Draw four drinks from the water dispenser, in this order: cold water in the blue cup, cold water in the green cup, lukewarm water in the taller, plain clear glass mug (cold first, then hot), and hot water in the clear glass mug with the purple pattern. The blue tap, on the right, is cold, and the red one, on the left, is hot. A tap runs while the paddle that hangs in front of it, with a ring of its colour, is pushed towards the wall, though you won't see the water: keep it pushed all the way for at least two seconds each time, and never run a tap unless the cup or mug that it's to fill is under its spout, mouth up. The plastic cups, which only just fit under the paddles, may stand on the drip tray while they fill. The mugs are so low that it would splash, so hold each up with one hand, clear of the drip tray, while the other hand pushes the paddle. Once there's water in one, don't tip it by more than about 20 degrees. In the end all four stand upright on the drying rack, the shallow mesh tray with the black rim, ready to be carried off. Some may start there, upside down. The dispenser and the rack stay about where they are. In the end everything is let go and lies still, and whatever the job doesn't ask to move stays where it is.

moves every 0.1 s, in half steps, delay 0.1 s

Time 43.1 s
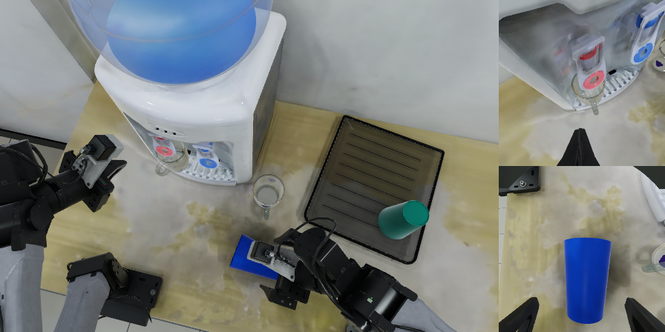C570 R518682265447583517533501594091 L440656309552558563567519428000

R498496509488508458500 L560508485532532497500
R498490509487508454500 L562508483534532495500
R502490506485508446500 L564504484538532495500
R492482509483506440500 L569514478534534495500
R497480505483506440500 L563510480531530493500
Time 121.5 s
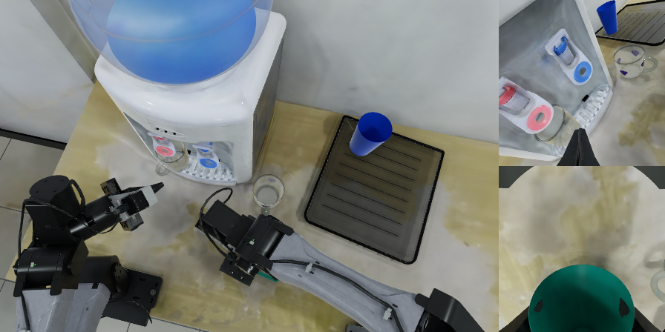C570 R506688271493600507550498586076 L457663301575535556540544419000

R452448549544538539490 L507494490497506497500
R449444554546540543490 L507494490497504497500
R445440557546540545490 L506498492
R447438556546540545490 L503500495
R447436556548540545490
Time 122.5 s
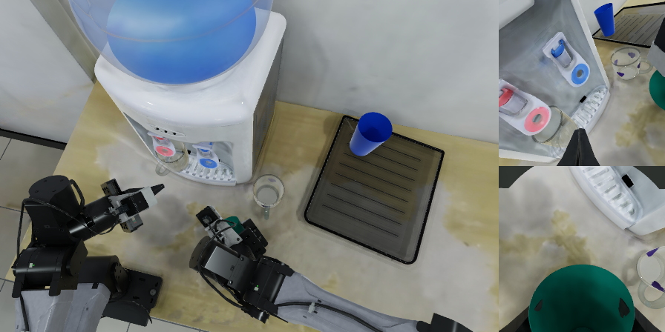C570 R496687278479584550581486557076 L458662300576535555539543418000

R457442554549542547490
R460454551546542545490
R464462548543542542490
R469462544541540540490
R470458548540536539490
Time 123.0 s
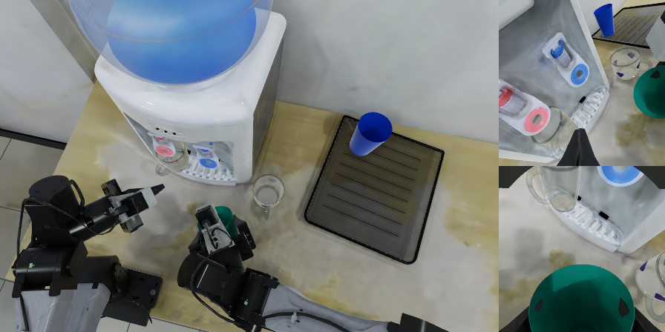C570 R490685283479566572593490536076 L458662300576535555539543418000

R469460552535530536490
R477464544527522528490
R477466542521516523490
R478468541516510518490
R477468544513508517490
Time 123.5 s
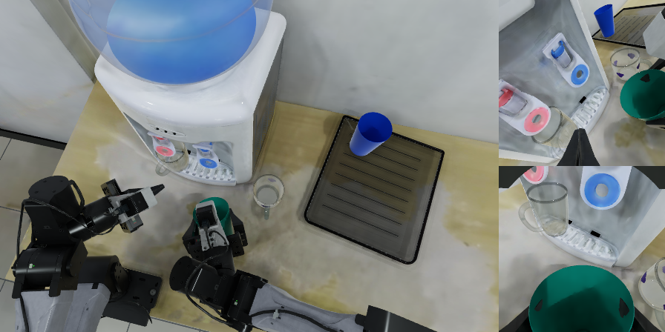C570 R487685288482552583597496523076 L458662300576535555539542418000

R478470540513506515490
R480470541512504513490
R483472542512504511490
R483472542512504511490
R482472540509502510490
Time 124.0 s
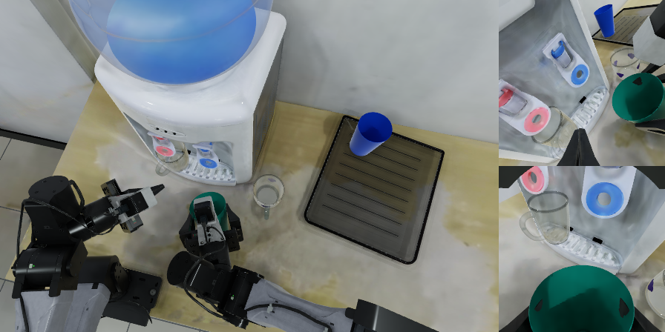C570 R485685291482550585598498522076 L458662300576535555539542418000

R485472533509502510490
R485474527509502508490
R484474523507502509490
R486474523507502509490
R486474523507502509490
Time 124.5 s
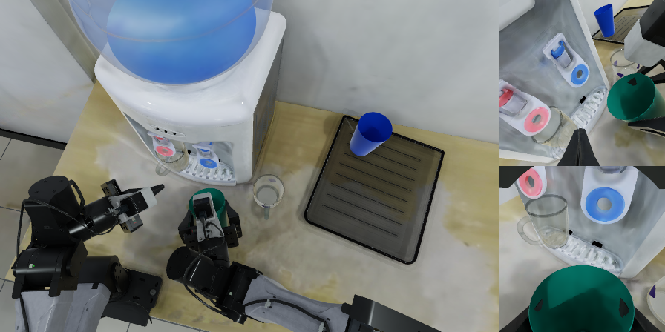C570 R484685292482549585598498521076 L458662300576535555539542418000

R488474522507502509490
R488474522507502509490
R488474522507502509490
R488474522507502509490
R488474522507502509490
R489474520507500509490
R491478513507500509490
R493484506504500507490
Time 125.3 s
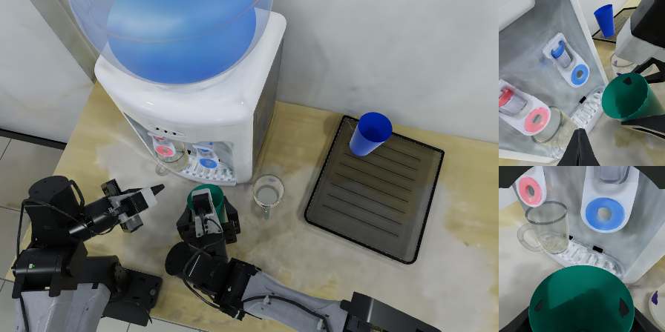C570 R484683295482547586598500520076 L458662300576535555539542418000

R492488502
R494490502
R494490502
R494490502
R494490502
R494490502
R496492501
R496494501
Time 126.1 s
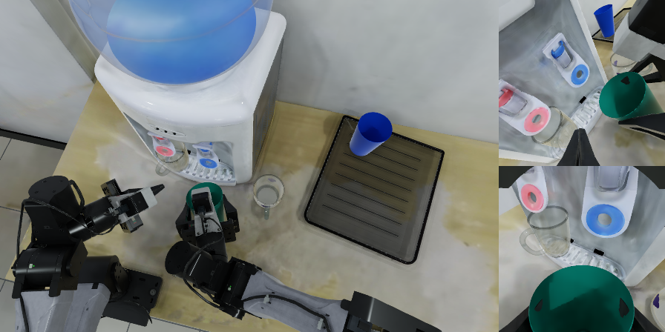C570 R483682295481546587598501520076 L458662300576535555539542418000

R498496501
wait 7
R501498512
R503496524
R504496534
R505498540
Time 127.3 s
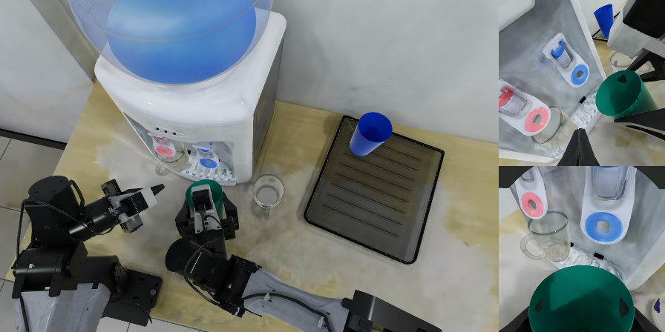C570 R483680298482545587598502519076 L458662300576535555539542418000

R503502539
R500506535497494497490
R497502534499494498490
R497500532499494498490
R497492528508494500490
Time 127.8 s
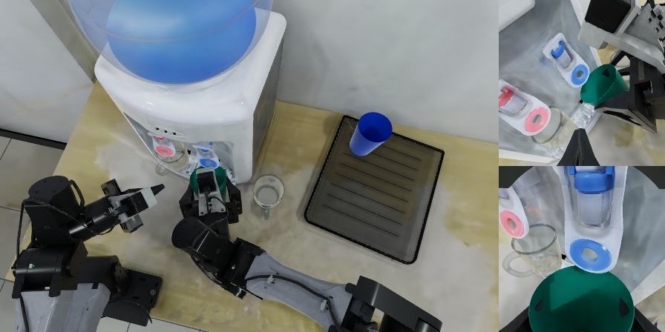C570 R485680306483545588598502518076 L458662300576535555539542418000

R496482524513494502490
R498476521519496503490
R502478520521496502490
R505486519523498502490
R510492522523500500490
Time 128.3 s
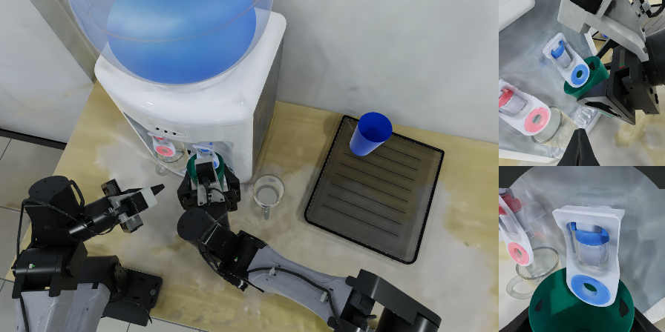C570 R484674311480535592598504520076 L458662300576535555539542418000

R507506523523500500490
R501514525523502502490
R500522523523502502490
R500524521521502500490
R506516515519502503490
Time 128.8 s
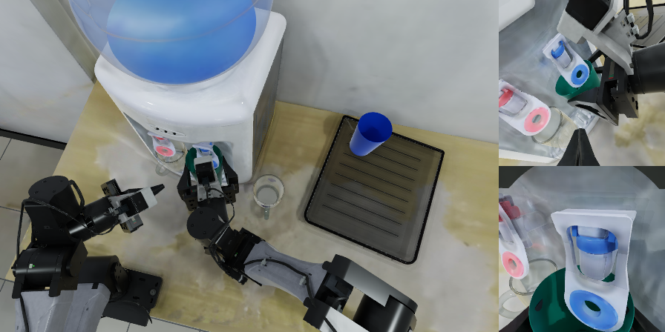C570 R483676317480521596598502520076 L458662300576535555539542418000

R505514509516498504490
R503514503511496503490 L514502504500502500500
R504520501508496500490 L527506507502504499500
R503522497506496498490 L536508517
R503522497501496496490 L527512530502492501500
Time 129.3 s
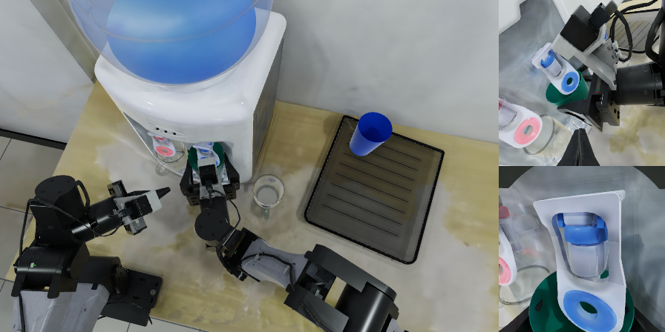C570 R483676319481512597598503518076 L462662298580535549533542416000

R505522495498496494490 L515512537503486503500
R505522495498496494490 L504508545503482503500
R505522495498496494490 L500510546501482502500
R505522495498496494490 L501510541501484502500
R503524495496496495490 L505510538502486501500
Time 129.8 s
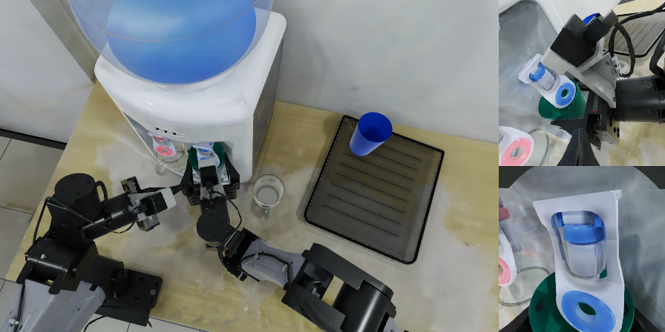C570 R483676319481511598598504518076 L468662300580535548533542415000

R503524495496496495490 L501510533502486501500
R503522495496494495490 L500512531502488501500
R503522495496494495490 L500510531502488501500
R503522495496494495490 L499510527501488502500
R503522495496494495490 L496512524501488502500
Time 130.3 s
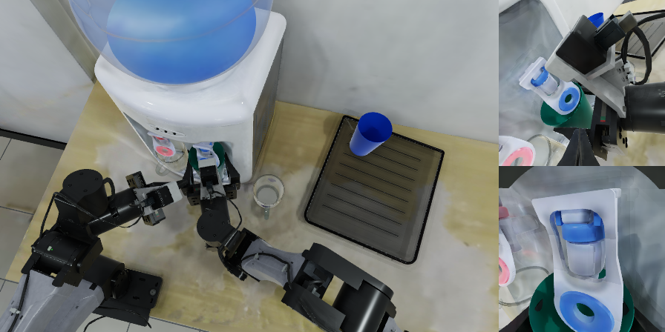C570 R483677319481511598598503518076 L470662302580535549533542416000

R503522495496494495490 L492510523501488502500
R501518496 L491510521502488501500
R499510498 L493510519502490501500
R498504499 L493510519502490501500
R498504499 L492510517502492501500
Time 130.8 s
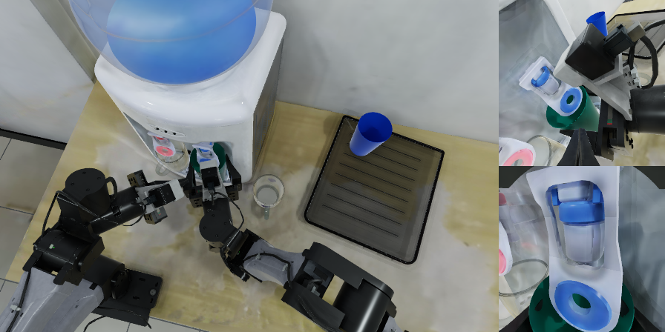C570 R484679319480512597598502520076 L470662303579535550534542416000

L492510517502492501500
L492510517502492501500
L494510516502492501500
L494510516502492501500
L494510514501492502500
L494508514501492502500
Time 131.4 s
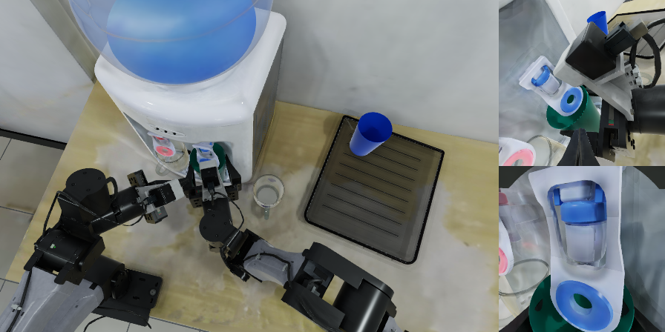C570 R484679319479512597598502521076 L470662304579535550535543416000

L494508514501492502500
L494508514501492502500
L493506512501492502500
L495506512502494501500
L495506512502494501500
